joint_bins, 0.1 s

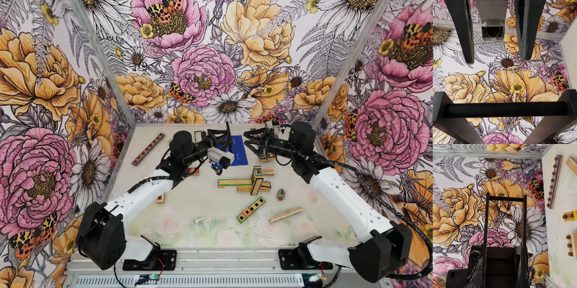R joints 20 73 67 -6 -40 80, 331 -65 351, 47 86 -17, -4 -17 -99, 43. L joints -31 80 60 19 27 83, 345 8 339, 53 -85 -1, -12 -5 -99, 47. Camera -124 54 866, 64 -1 -77, -1 -100 1

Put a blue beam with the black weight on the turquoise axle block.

125 141 136 120 138 108 159 128 128 128 128 128 128 6
